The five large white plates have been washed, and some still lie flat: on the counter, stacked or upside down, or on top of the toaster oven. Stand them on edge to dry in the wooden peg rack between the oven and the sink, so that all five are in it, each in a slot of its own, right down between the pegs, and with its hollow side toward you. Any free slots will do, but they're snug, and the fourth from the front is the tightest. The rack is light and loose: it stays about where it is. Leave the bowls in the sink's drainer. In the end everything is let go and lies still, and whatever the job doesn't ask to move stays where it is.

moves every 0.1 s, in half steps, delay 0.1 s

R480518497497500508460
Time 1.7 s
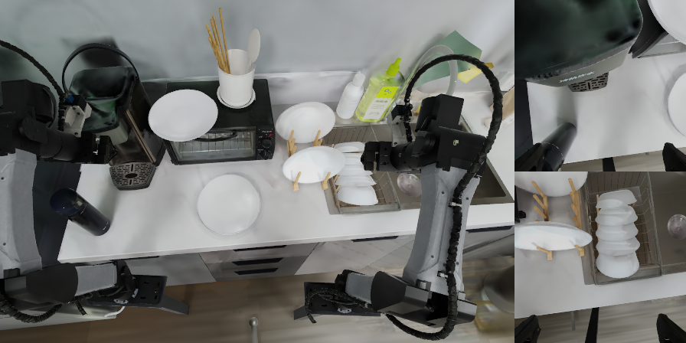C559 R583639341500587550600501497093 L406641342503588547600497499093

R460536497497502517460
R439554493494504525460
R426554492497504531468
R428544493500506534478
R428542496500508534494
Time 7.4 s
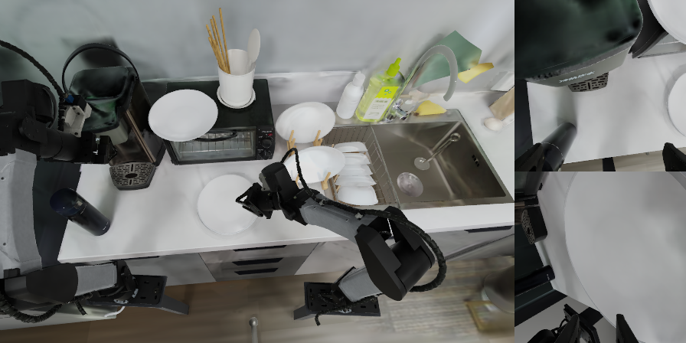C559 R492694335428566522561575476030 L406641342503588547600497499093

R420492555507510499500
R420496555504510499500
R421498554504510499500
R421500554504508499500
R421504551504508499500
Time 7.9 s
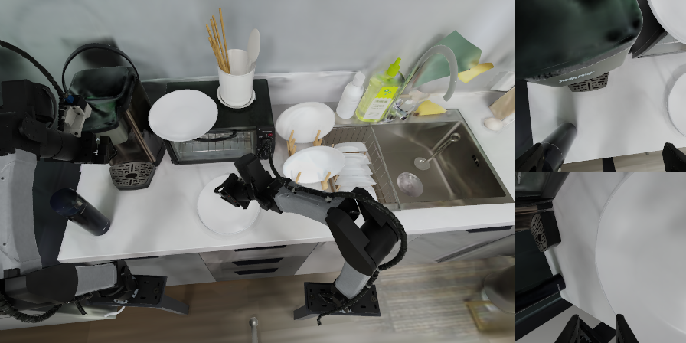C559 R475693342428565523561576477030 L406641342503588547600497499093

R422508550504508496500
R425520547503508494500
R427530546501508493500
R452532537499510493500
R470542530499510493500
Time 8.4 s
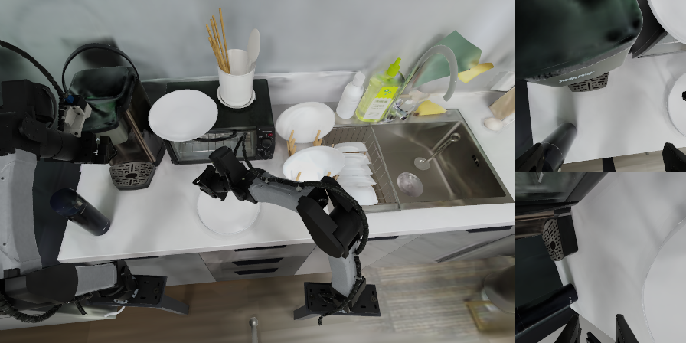C559 R458694349426563525559578479030 L406641342503588547600497499093

R483550526499508493500
R487560524501508493500
R489568523503506494500
R496554518504506496500
R501544516504506499500
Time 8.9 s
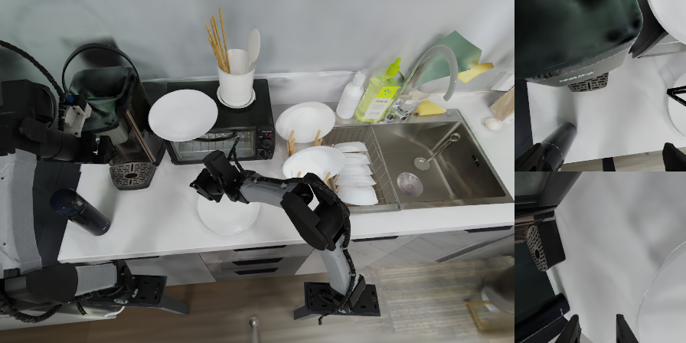C559 R455703350428566524561575476030 L406641342503588547600497499093

R514526511504506499500
R524518507503506497500
R531514506504506496500
R534504506504506496500
R538508501504506496500
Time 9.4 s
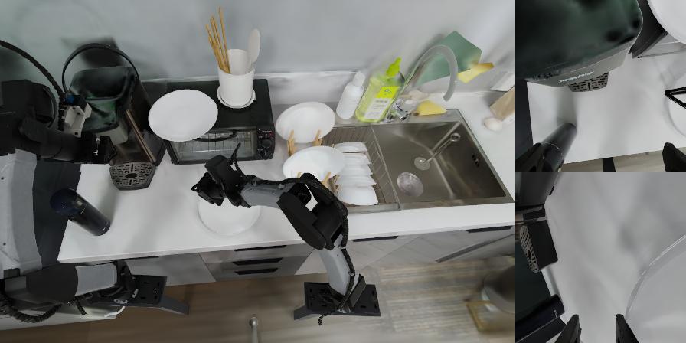C559 R457706349428565524560576476030 L406641342503588547600497499093

R541512501504504496500
R544520504503504494500
R545524505501504493500
R547528504501504493500
R550532501500504492500
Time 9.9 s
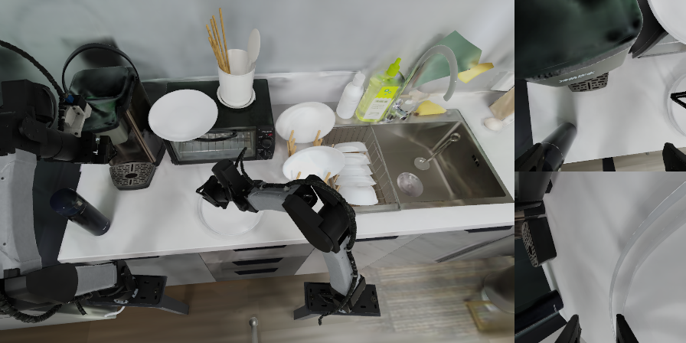C559 R460706347426562525558578478030 L406641342503588547600497499093

R544532501499504490500
R540532503499504487500
R533510504497504486500
R530488504497504486500
R548468497499504487500
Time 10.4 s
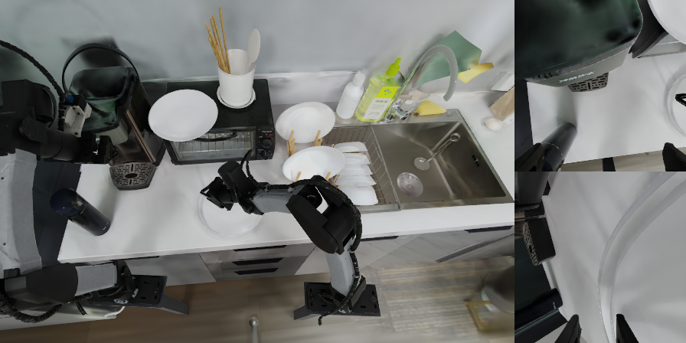C559 R464707346426562525558578477030 L406641342503588547600497499093

R562444494503504492500
R586430487504504496500
R605432480506504497500
R607460474504502499500
R602486471503500500500
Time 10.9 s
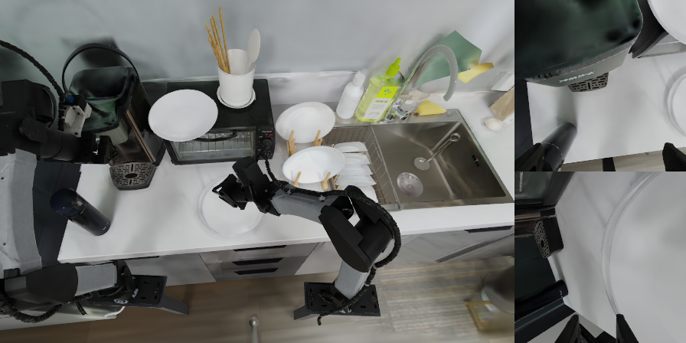C559 R477694342427562528558578476030 L406641342503588547600497499093

R590502471503498500500
R586506473504498504500
R582496477507496507500
R581488478511496511500
R576484480514496511500
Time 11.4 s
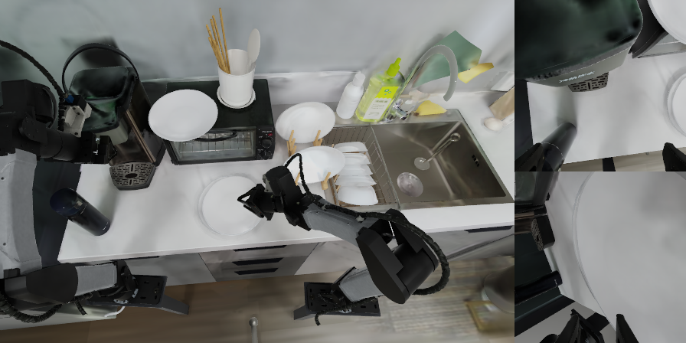C559 R497695335426561528556579474030 L406641342503588547600497499093

R576486477514496511500
R571488477513496510500
R551490486510494507500
R541498487507494501500
R535508487503494497500
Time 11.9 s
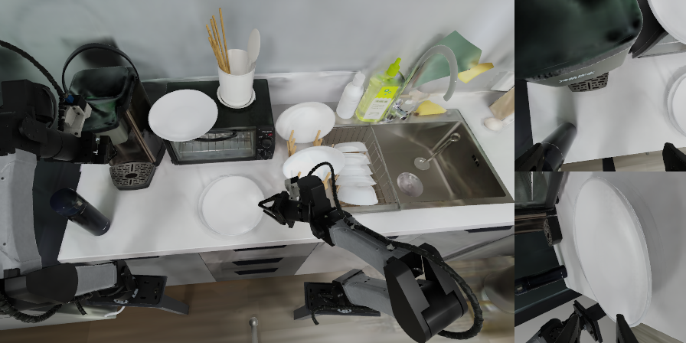C559 R511692331422554532549584478030 L406641342503588547600497499093

R540516483500496494500
R537518483499496493500
R531516486499496493500
R523514489500496494500
R518518490497496492500
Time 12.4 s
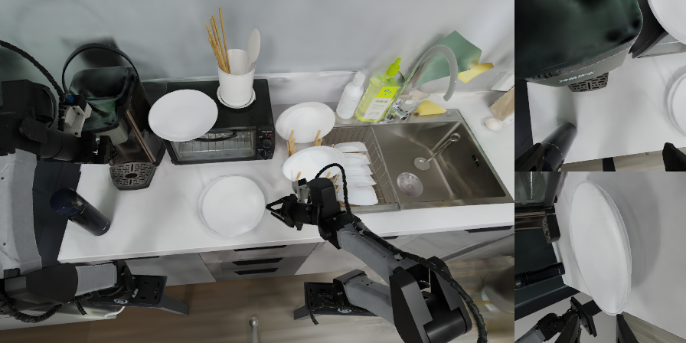C559 R517693329422554531550584479030 L406641342503588547600497499093

R514522491496496487500
R516524493494498486500
R514524497496500484500
R516522501496500484500
R514516506497502486500
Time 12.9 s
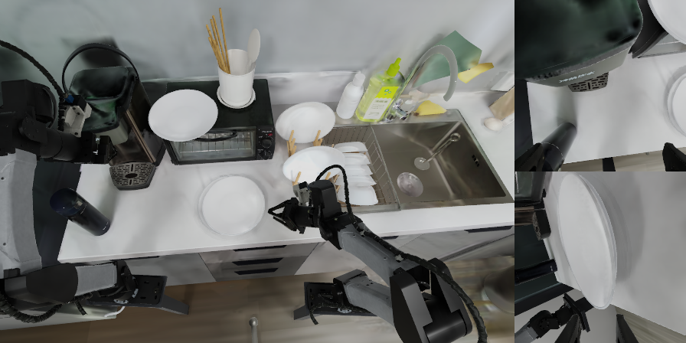C559 R519696326423558528554581478030 L406641342503588547600497499093

R511510508500502489500
R507504513503502492500
R507502516503502492500
R507500516503502494500
R506500514503502494500
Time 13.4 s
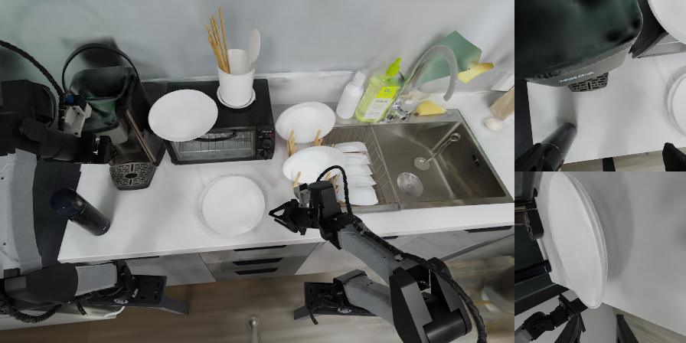C559 R520697325425561527556579477030 L406641342503588547600497499093

R504500513
R504500507
R504500504
hold
hold
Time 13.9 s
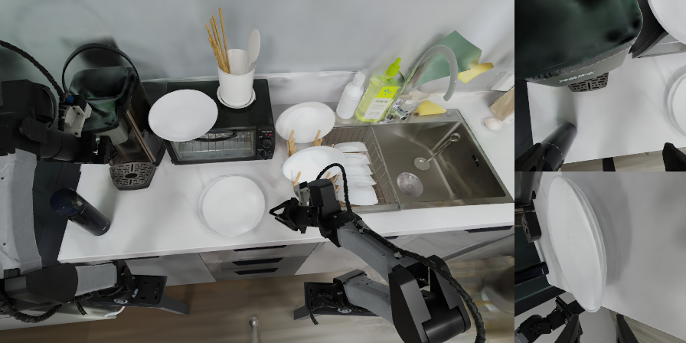C559 R520698327427562528558578478030 L406641342503588547600497499093

hold
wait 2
R492512506506500506500
R483524511509500511500
R477534514511500514500
R473534510510500516500
